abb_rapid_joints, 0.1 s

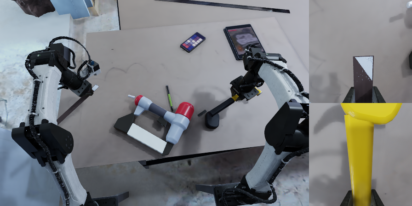R joints -10 121 103 -74 0 54, 392 -368 87, -4 1 -100, -89 -45 3, 23. L joints 3 133 134 -87 12 47, 461 290 144, 8 -21 -97, -70 -71 10, 21. Camera 80 26 791, 42 -2 -91, -10 -100 -2
T_ROB_R: MoveAbsJ [-9.9,121.3,103.2,-74.3,0.0,53.6], vmax, fine, tool0;
T_ROB_R: g_MoveTo 22.8;
T_ROB_L: MoveAbsJ [3.1,133.0,133.9,-87.2,12.1,47.0], vmax, fine, tool0;
T_ROB_L: g_MoveTo 21.1;

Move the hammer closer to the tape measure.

T_ROB_R: MoveAbsJ [-9.9,117.9,99.5,-72.9,0.4,38.2], vmax, fine, tool0;
T_ROB_R: g_MoveTo 0.0;
T_ROB_L: g_MoveTo 0.0;
